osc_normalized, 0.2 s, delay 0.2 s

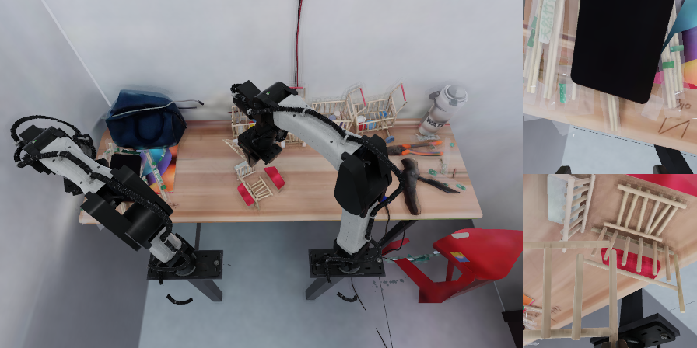R 237 35 165, -9 25 -96, -69 -72 -12, 3. L 183 444 149, 18 4 -98, 26 -97 1, 47. Camera -193 18 894, 48 -1 -88, -1 -100 0

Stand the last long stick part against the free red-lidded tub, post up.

[-0.019, -0.075, 0.005, 0.161, 0.149, -0.061, 1.00, 0.000, 0.000, 0.000, 0.000, 0.000, 0.000, -0.01]
